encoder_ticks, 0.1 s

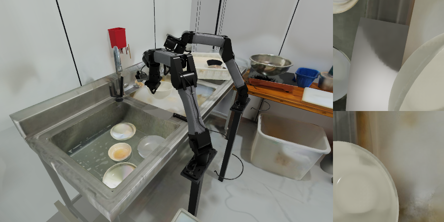R joints 31 122 130 -72 3 33, 435 -60 279, 38 18 -91, -2 -98 -20, 62. L joints -25 121 117 -70 3 -37, 426 109 216, 21 -15 -97, 18 -97 19, 7. Camera -193 848 707, 48 -68 -55, -82 -58 0
2399,3437,3523,1232,2083,2428,62,1768,3426,3374,1253,2085,1632,7

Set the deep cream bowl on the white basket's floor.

2399,3437,3523,1232,2083,2428,62,1769,3428,3372,1260,2091,1633,0
